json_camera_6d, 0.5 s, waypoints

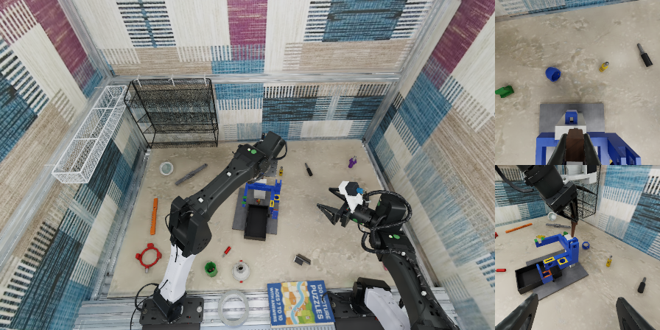R 260 110 780, -74 -36 57, 65 -60 46, 73. L 59 9 890, 11 7 99, 99 12 -12, 13. Camera 915, -2 -62 -79
{"right": {"position": [0.260, 0.110, 0.780], "rotation": [-0.174, -0.712, -0.680, 0.650, -0.601, 0.464], "gripper": 0.073}, "left": {"position": [0.059, 0.009, 0.890], "rotation": [0.128, -0.990, 0.051, 0.985, 0.121, -0.120], "gripper": 0.013}}

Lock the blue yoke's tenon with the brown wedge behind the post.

{"right": {"position": [0.260, 0.109, 0.779], "rotation": [-0.176, -0.714, -0.678, 0.648, -0.602, 0.466], "gripper": 0.073}, "left": {"position": [0.054, 0.002, 0.890], "rotation": [0.108, -0.994, 0.011, 0.988, 0.106, -0.114], "gripper": 0.000}}
